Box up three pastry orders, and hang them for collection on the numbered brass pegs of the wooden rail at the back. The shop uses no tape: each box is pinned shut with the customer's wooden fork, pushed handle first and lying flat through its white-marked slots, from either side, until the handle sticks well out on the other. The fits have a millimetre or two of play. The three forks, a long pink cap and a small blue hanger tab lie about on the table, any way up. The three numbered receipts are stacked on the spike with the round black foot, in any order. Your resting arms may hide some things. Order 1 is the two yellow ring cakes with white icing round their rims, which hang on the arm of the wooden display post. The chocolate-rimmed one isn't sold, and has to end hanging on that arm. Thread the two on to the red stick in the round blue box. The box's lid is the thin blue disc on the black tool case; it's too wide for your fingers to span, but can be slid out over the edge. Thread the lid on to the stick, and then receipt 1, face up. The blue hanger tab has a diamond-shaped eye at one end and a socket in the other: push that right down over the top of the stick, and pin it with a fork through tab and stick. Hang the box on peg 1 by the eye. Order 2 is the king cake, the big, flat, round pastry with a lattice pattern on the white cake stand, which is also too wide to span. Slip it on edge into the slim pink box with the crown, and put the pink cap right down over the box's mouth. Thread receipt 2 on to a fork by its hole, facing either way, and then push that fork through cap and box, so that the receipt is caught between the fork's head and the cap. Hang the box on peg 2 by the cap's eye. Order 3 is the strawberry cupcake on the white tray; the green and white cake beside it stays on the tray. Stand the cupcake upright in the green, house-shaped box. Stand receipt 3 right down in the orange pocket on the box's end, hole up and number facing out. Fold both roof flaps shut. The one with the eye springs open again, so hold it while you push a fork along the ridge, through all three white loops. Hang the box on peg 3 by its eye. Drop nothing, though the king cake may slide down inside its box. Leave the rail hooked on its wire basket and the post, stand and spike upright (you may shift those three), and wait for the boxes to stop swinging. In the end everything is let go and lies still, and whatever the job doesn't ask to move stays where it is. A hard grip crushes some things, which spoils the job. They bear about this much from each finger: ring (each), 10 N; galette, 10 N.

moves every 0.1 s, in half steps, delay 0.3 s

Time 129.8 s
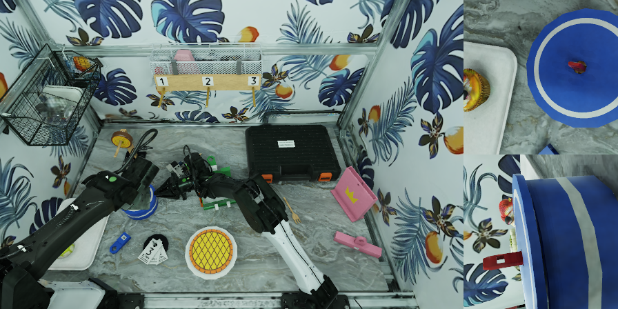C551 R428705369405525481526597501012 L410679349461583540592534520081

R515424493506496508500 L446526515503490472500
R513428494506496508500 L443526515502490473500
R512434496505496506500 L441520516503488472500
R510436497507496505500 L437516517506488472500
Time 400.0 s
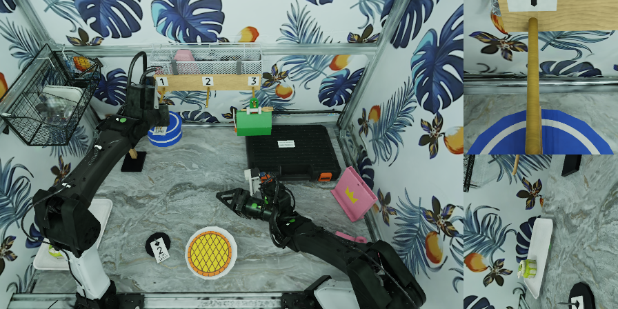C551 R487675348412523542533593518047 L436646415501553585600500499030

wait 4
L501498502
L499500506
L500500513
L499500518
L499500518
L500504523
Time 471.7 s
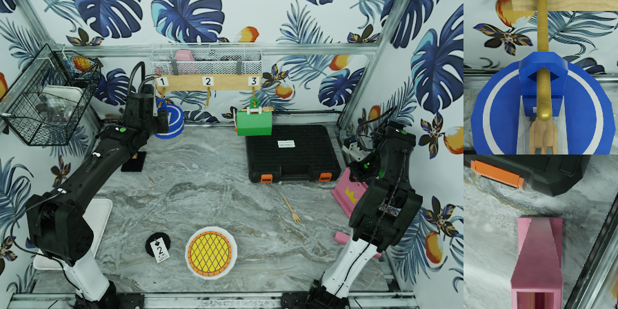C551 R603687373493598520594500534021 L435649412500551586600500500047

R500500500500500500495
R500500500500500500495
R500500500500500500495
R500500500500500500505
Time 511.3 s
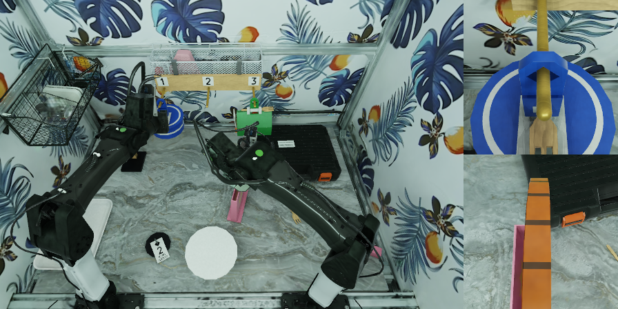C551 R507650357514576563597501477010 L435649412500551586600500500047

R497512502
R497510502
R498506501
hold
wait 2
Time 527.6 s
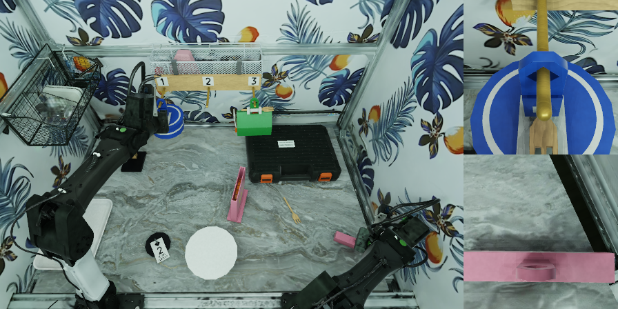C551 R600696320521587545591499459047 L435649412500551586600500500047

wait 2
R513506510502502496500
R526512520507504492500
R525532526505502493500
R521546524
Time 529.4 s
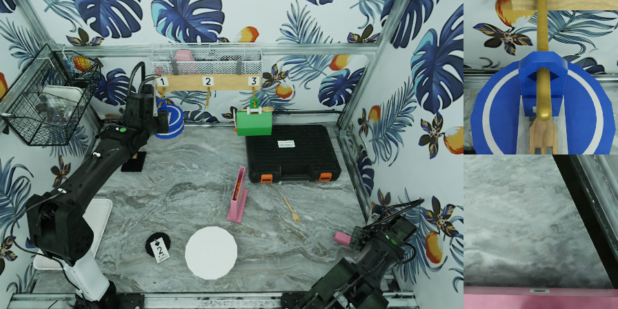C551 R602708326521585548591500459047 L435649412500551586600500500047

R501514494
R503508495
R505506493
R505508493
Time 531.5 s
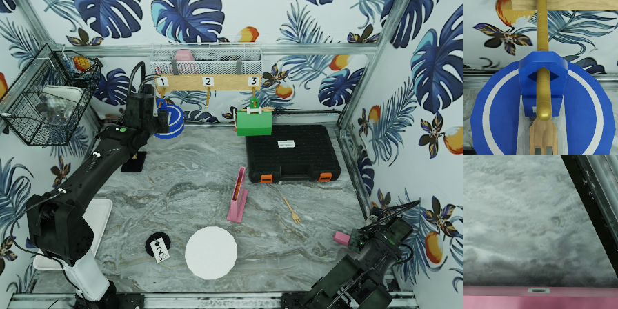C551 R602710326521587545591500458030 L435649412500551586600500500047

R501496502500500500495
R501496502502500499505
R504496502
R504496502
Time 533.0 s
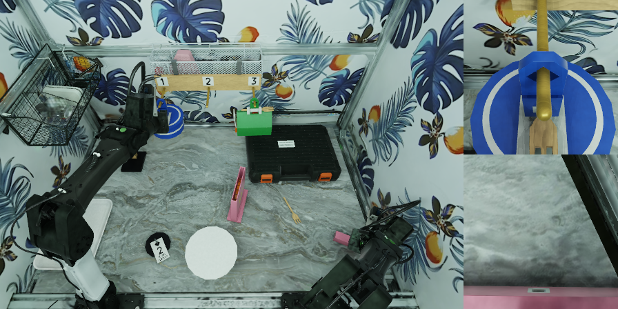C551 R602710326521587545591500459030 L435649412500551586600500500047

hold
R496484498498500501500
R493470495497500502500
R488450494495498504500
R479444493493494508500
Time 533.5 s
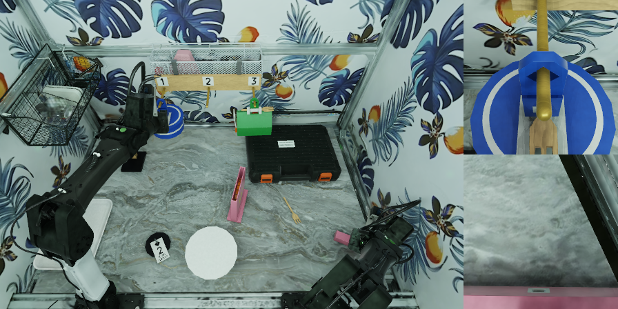C551 R602710326521587545591500459030 L435649412500551586600500500047

R472444512493482508500
R465446533493472508500
R451456551493462508500
R445466556492458509500
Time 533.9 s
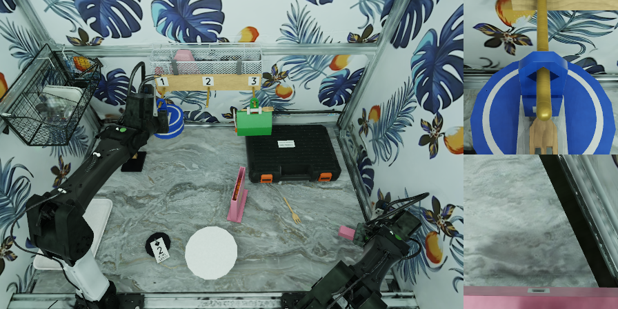C551 R603698328523585547592498460030 L435649412500551586600500500047

R447484542490464510500
R445486541490466510500
R441486541491464507500
R445486541492466506500
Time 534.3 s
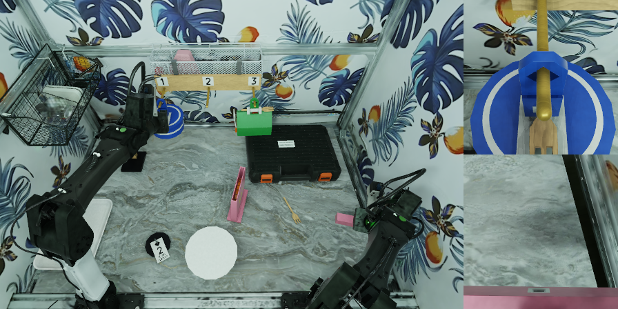C551 R598689339513585551598497480030 L435649412500551586600500500047

R443484540492464506500
R438484541492464506500
R440486537491466507500
R433486535492464506500
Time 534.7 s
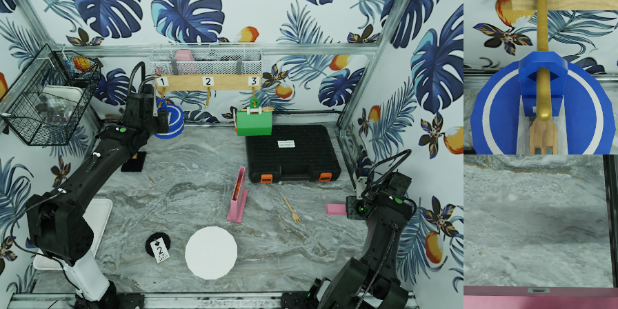C551 R591685347504586552600497498030 L435649412500551586600500500047

R429486533489464506500
R431488529491464505500
R427488530491464505500
R424490527491464505500
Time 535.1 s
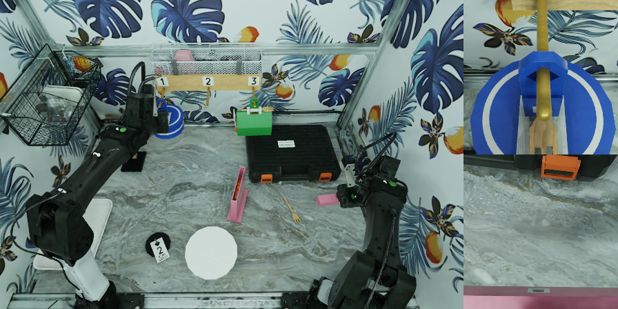C551 R582680355494586551598496517030 L435649412500551586600500500047

R426492523489466506500
R422490521489464506500
R420492518489464506500
R420492515489464506500
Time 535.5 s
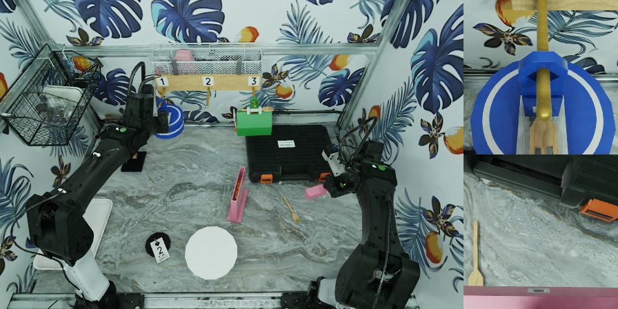C551 R572675362485586549593496536030 L435649412500551586600500500047

R415494511490464503500
R415494509490464503500
R415496506490464503500
R414496501488464504500
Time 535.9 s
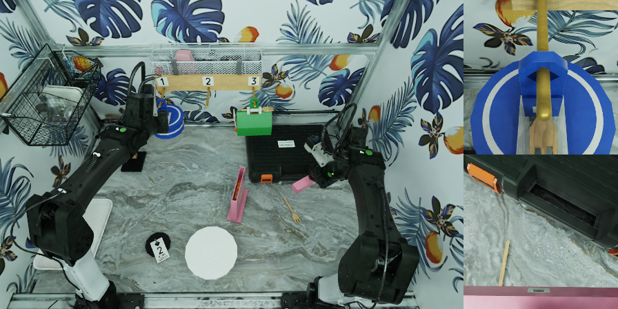C551 R560671368476586545585496553030 L435649412500551586600500500047

R412498498487464503500
R412498495487464503500
R410500489488464501500
R410502487488464501500
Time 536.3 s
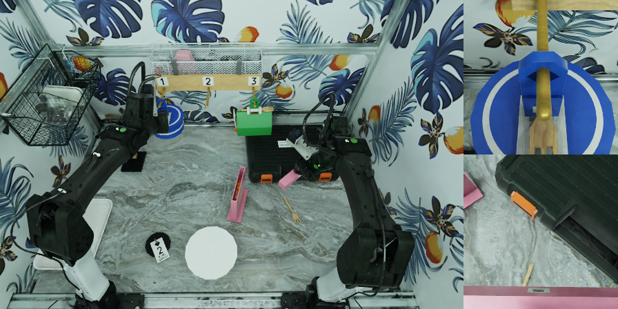C551 R547668371468586540573496568030 L435649412500551586600500500047

R411502484488464501500
R408504481488464501500
R409506475487464500500
R408510471484464500500
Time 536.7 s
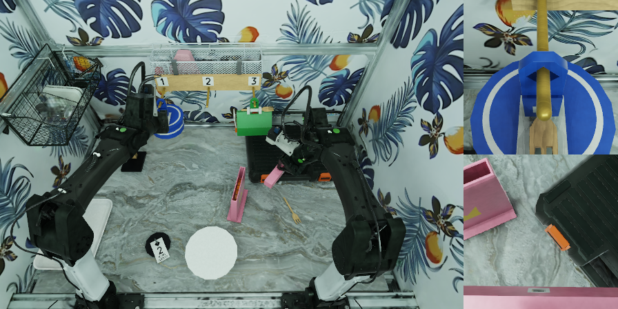C551 R532665372461586533559495581030 L435649412500551586600500500047

R437512476484476500500
R438514473487476500500
R440516469486476498500
R431514468489474499500
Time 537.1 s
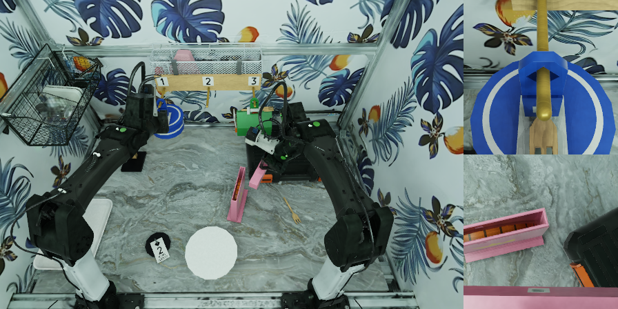C551 R518663371456586525543495590030 L435649412500551586600500500047

R439514472489476499500
R453518479489482499500
R462518484492486499500
R466520486492488499500
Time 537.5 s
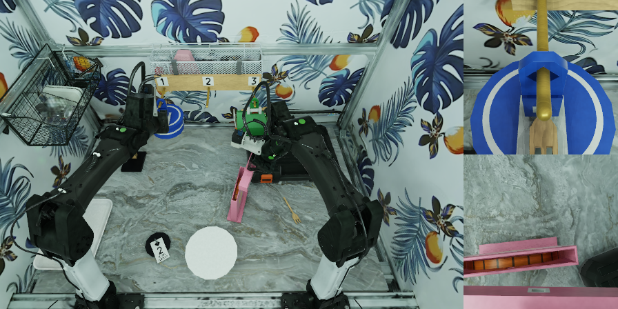C551 R509662369453586520532495595030 L435649412500551586600500500047

R474520487492490499500
R480524491493494501500
R485528491493494501500
R485532491493496501500
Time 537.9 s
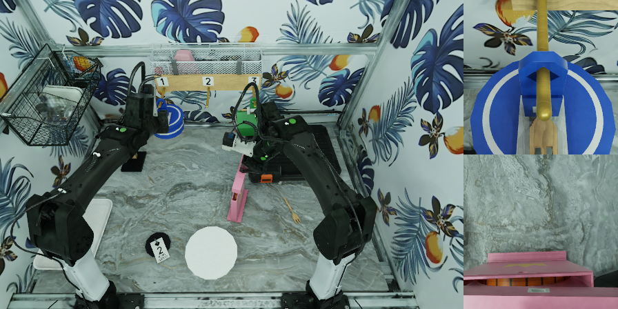C551 R504663368453586517526495596030 L435649412500551586600500500047

R487536487490496500500
R489536483489496499500
R492534481486496498500
R494530479488496497500
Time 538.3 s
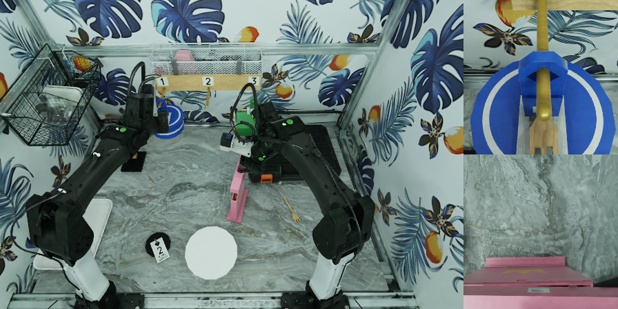C551 R503664368452586518525494597030 L435649412500551586600500500047

R495528481488496497500
R495528481488498497500
R495528481488498497500
R495528481488498497500
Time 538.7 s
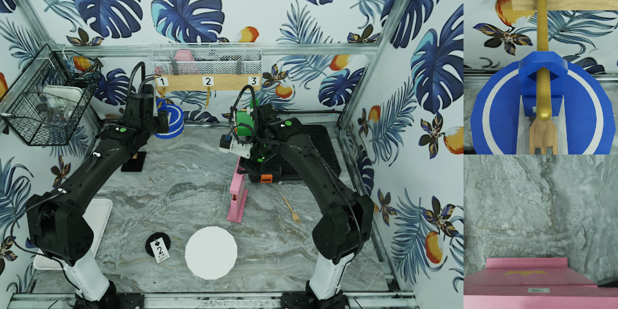C551 R502665368452586517525495597030 L435649412500551586600500500047

R496526482489498499500
R496522485489498499500
R498514491492498499500
R498508494
R499506496
hold
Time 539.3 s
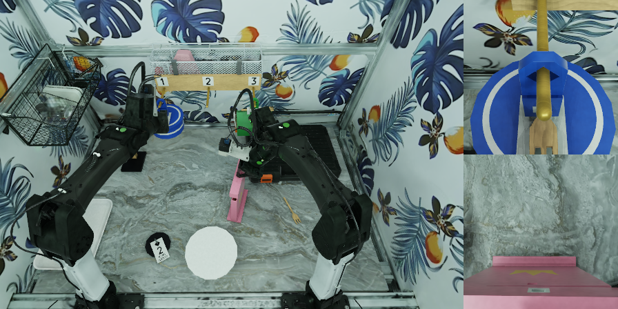C551 R502667367452587514524498597030 L435649412500551586600500500047

hold
hold
hold
hold
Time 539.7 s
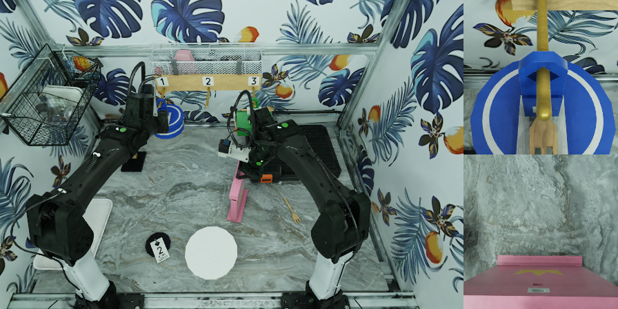C551 R502668366453587511523500597030 L435649412500551586600500500047

hold
R500496503
R500496503
R498498504
R497500505504500502500
R498506504
R497510505
R498514501
R500516497500500500500
R502512496
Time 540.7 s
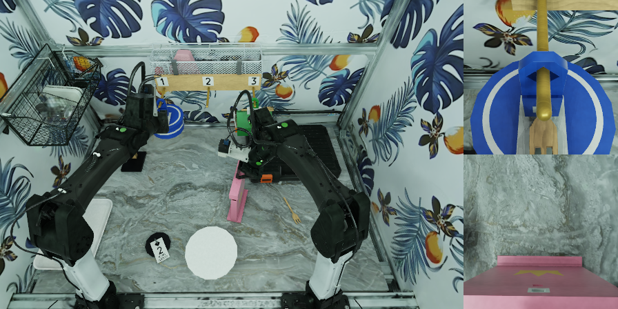C551 R502669366452587512523499597030 L435649412500551586600500500047

R500506497
R500504497
R500504497
R500504497
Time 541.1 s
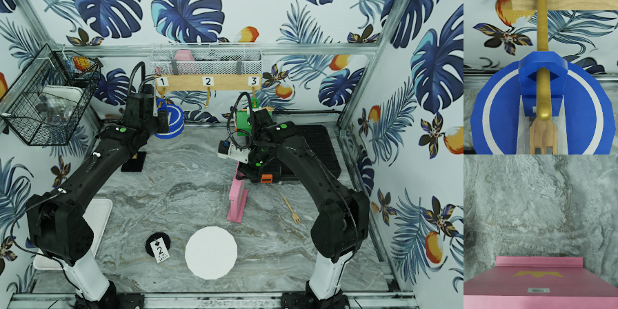C551 R502670366453587511523500597030 L435649412500551586600500500047

R502504496
hold
R500496497
R500492500
R500490500
R502492499
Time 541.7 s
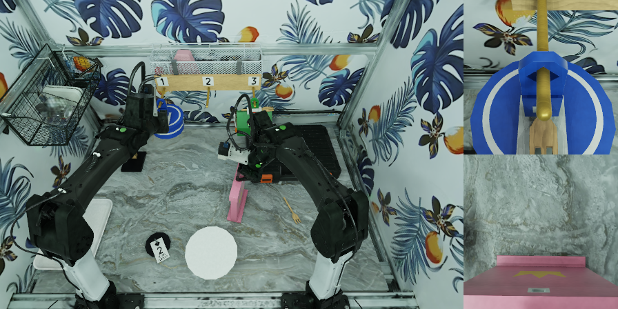C551 R502672366453588510523501597030 L435649412500551586600500500047

R502494499
hold
hold
hold
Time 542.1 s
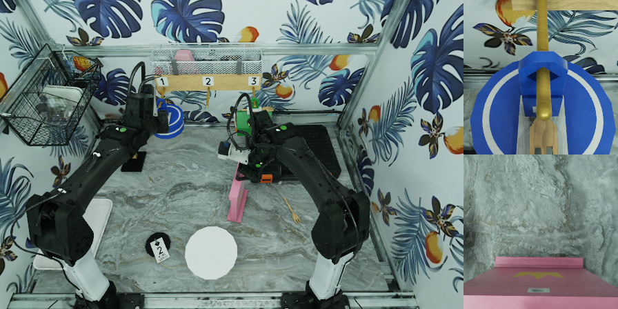C551 R502671366452587512523499597030 L435649412500551586600500500047

hold
R500502500
R498504501
R500508503
R498512501
R498516501
R498516501
R498512501
R500508500
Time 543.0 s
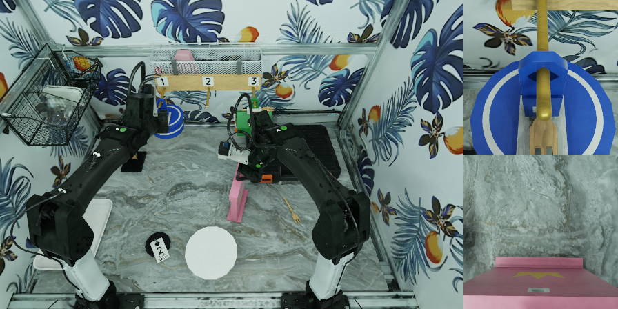C551 R502672366453587511523500597030 L435649412500551586600500500047

hold
hold
R500496503
hold
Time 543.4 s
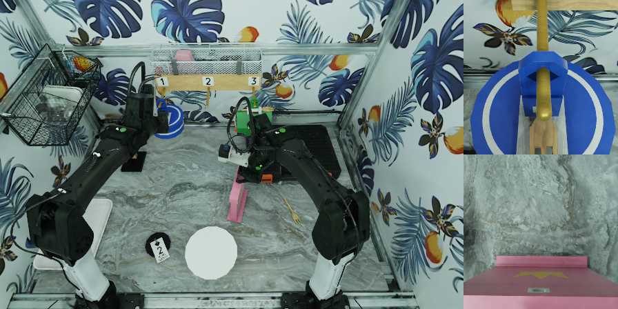C551 R502674366453587511523500597030 L435649412500551586600500500047

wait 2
R498502504
R496504508504500502500
R498510507
R498516504
R500514503
R500512503500500500500
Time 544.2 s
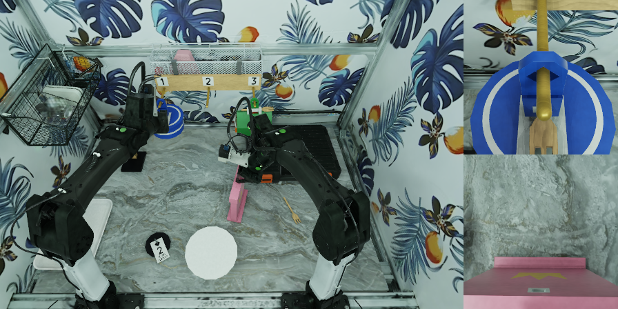C551 R502674366452587512523499597030 L435649412500551586600500500047

R498512504
R500512503
R501514502
R501508502
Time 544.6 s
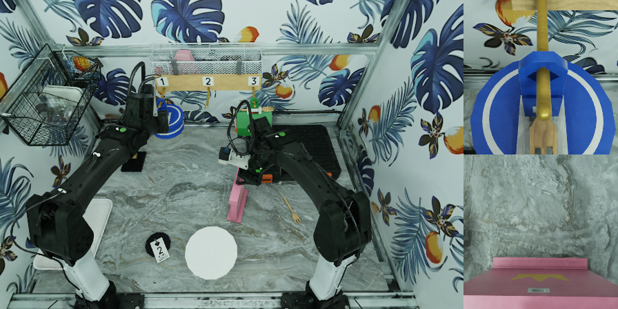C551 R502676366452587512523499597030 L435649412500551586600500500047

R501504502
R501504502
R501504502
R501504502
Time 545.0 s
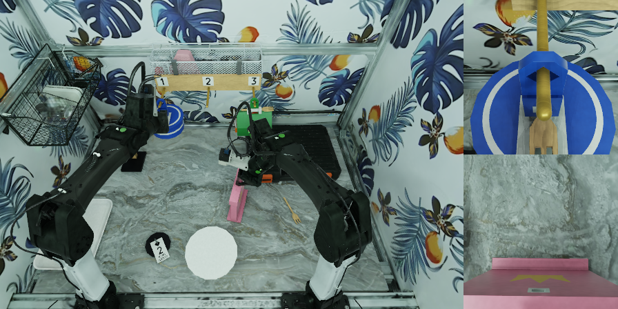C551 R502677365452587512523499597030 L435649412500551586600500500047

R501504502
R501504502
R501504502
R501504502
R501504502
R501504502
R501504502
R501504502
R500504500499500498518 L497520477489494499508
R500504500499500498518 L491538453478488497508
R500504500499502498512 L492540451476488496505
R505498493495500497500 L491542431473486495500
R510492487492500496500 L490536416475484494500
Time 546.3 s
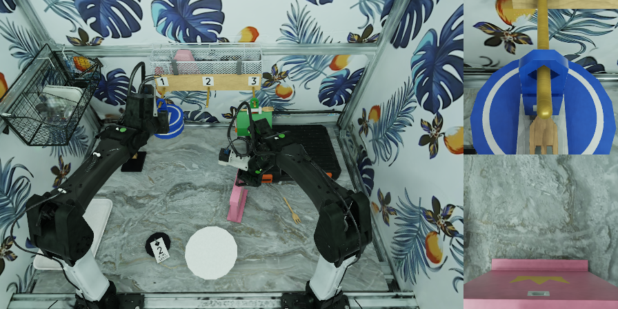C551 R502677366452587513523499597047 L435651411499554584600499501055

R515486480491500495500 L490534403472482494500
R512484486492500496500 L490522423479486493500
R510472490 L490526423478484495500
R512464496500500500500 L490536416475484494500
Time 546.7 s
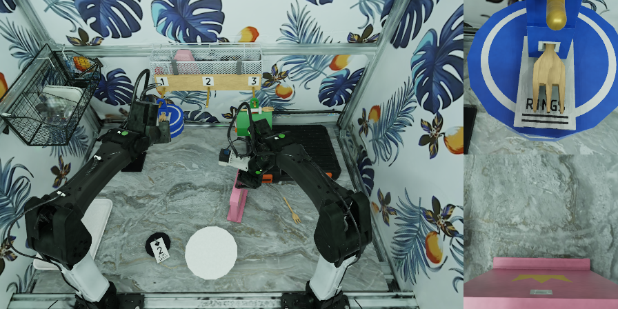C551 R502678364453587510522501597047 L435659401497565576600497507055

R512458499 L492544402471484495500
R512464499 L491532418476486496500
R510464497 L490530416478484495500
R508468497501500502500 L490532413475484494500
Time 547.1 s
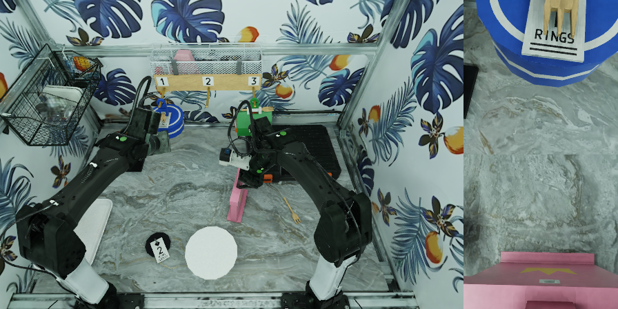C551 R503675364453588510522501598047 L435663390496573568599495512055

R510468497 L493542401472484494500
R508474497 L494532418476486496500
R506472498 L494534415475486494500
R503474500501502502500 L495536413472486494500
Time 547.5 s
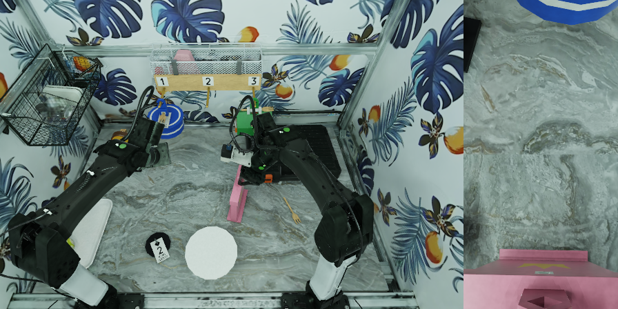C551 R504671364453588511522500598047 L435668379494580559598493519055

R503474500 L496544398468484492500
R503478500502502503500 L496534417474488493500
R503482500 L496534414474486493500
R503484500 L495536410472486494500
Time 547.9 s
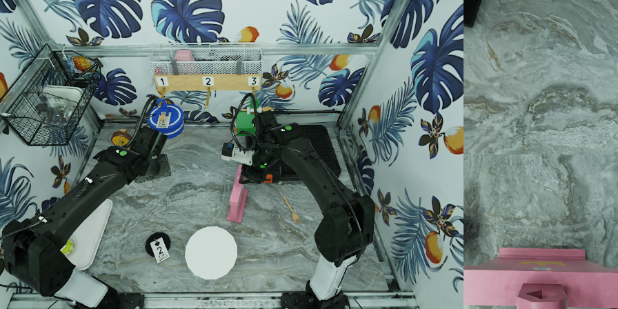C551 R504669364453587511522499598047 L436673368494587550596493525055

R503484500 L498544397468486492500
R502484499 L497534416472488494500
R502484499 L494534415472486494500
R502486499 L496536411471486492500
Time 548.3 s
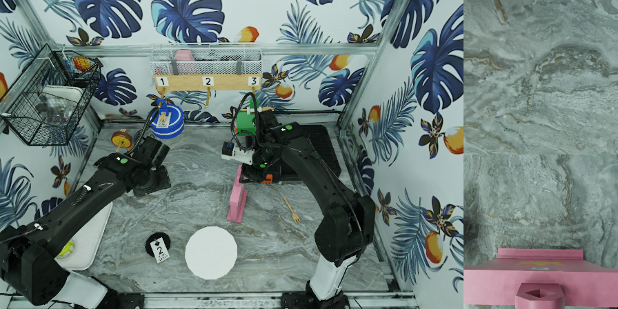C551 R504669365453587512522499598047 L436678358495592540595492531055

R502486499 L495546394467486493500
R500490497 L495534413473488495500
R502492496 L496532414472488494500
R502496496 L496534411471486495500
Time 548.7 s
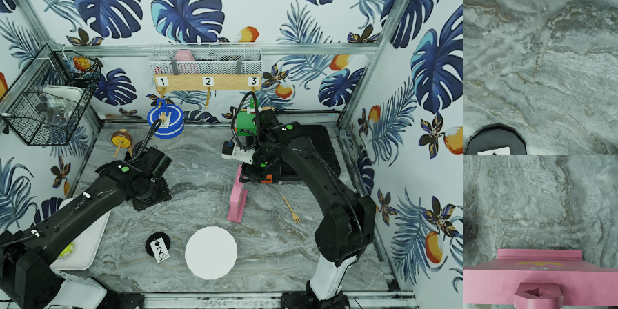C551 R505668365452587512522499597047 L437683347497596529593492537055

L495544397465486494500
L495534413472488497500
L493536414472488497500
L491534418475488497500
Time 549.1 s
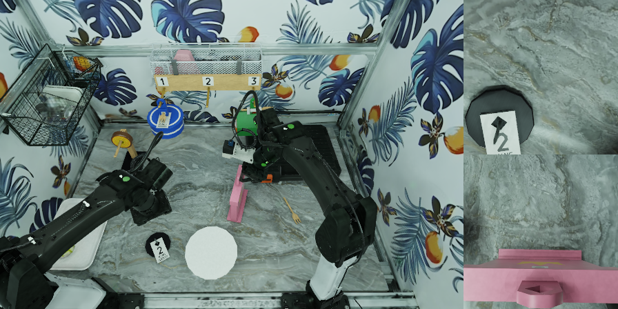C551 R505667364452587513522498597047 L438688337500598518590492542055

L490538416473490498500
L491528433479490499500
L494528451484494500500
L493530462487496500500
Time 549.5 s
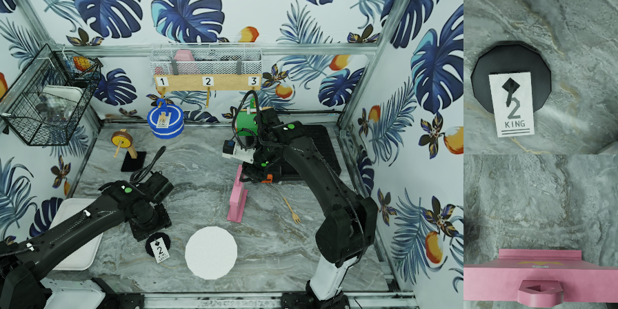C551 R505667364452587513522498597047 L438694326502600508588495546055

L492532468490498500500
L492522473491498502500
L493518478494498502500
L494516479494498502500
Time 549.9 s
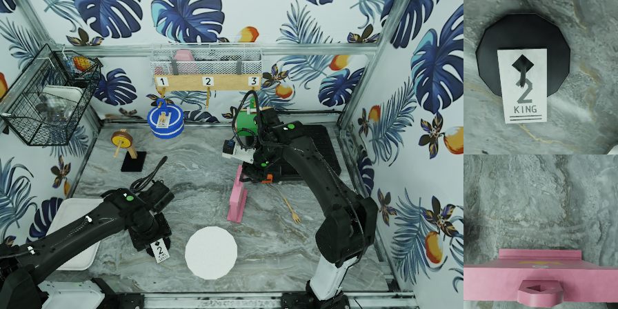C551 R505667364452587513523498597047 L438698322503600503588496548055

L490520477492498503500
L489520476492500503500
L486518476491500505500
L485516474489500506500
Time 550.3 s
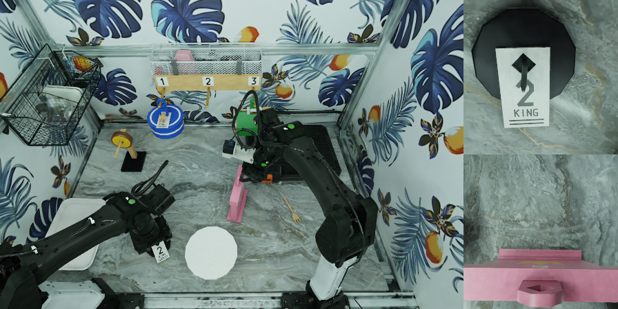C551 R505667364452587513523499597047 L438701322503600503587495548055

L486512476489500506500
L486510476492500506500
L487508477492500506500
L487508477492500506500
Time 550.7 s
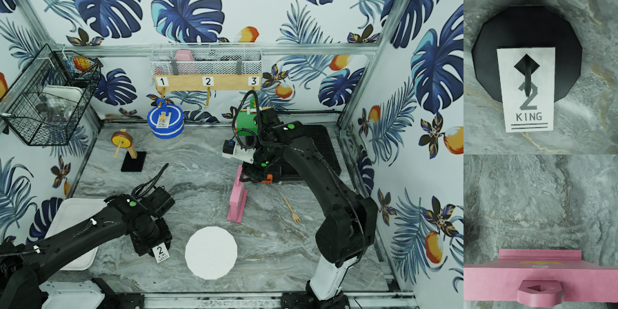C551 R505667364452587513523499597047 L438703321503600503587496548055

L487504480492498506500
L485504478492498506500
L487504480492498506500
L488504481494500505500
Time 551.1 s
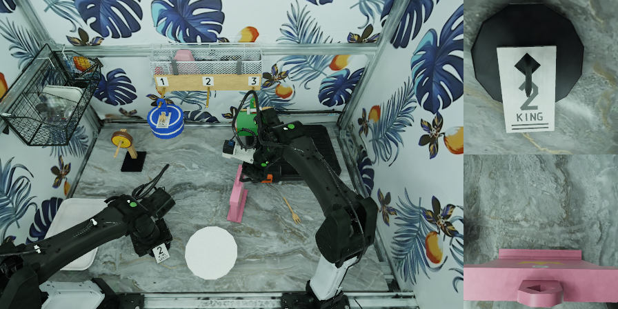C551 R505667364452587513523499597047 L438703321503600502588496548055

L491500489
L495500494
hold
hold
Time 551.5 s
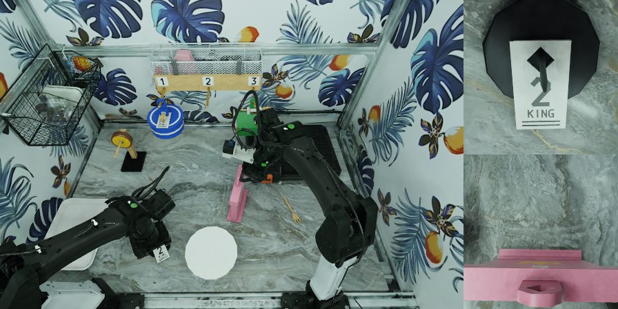C551 R505667364452587513523499597047 L437704318501600499587500549055

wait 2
L509510511503500498500
L516520520506500495500
L517538522506500495500
L517552522506500495500
L515544519
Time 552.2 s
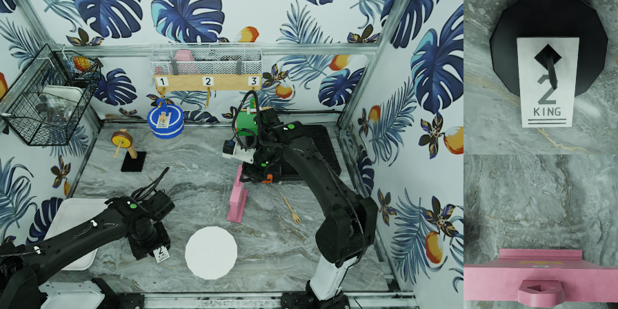C551 R505667364452587512523499597047 L437704318501600500587499549055

L514538517503500498500
L514532517
L509534511502502499500
L505532506
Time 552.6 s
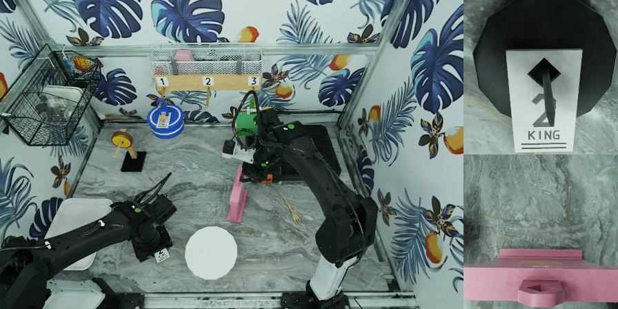C551 R505667364452587512523499597047 L437711319502600500587498549055

L506526508500500500500
L506524508
L505524506
L504526505498502501500
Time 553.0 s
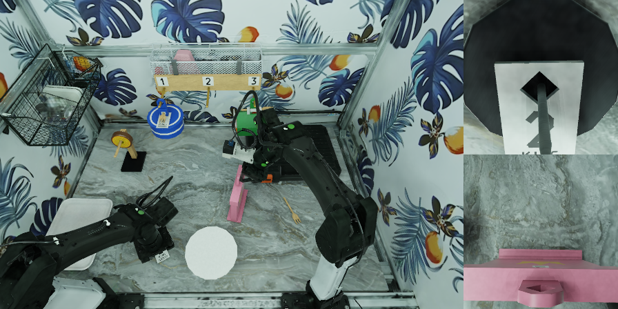C551 R505667364452587512523499597047 L437715319501600500587499549055

L502520503
L502516503
L502512503
L502510503
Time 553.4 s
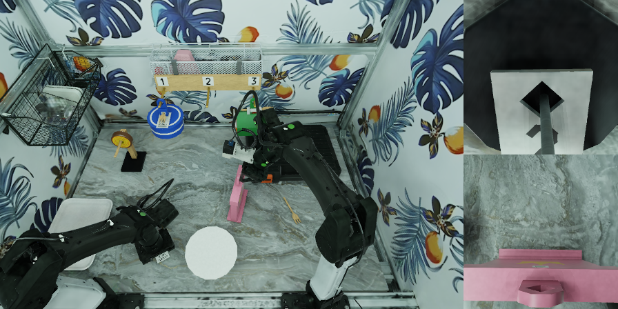C551 R505667364452587512523499597047 L437718319501600499587500549055

L504508505
L504506505
L504506505
L504506505
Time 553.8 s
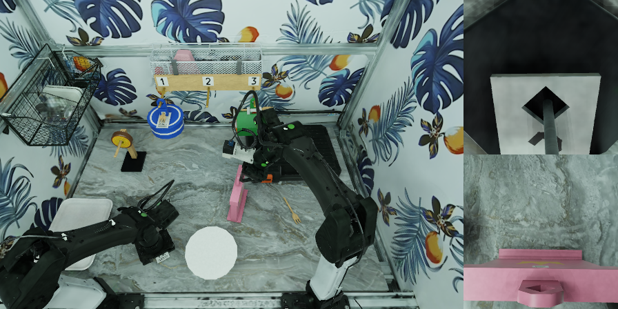C551 R505667364452587512523499597047 L437718319501600499587500549055

L504506505
L502504503
hold
hold
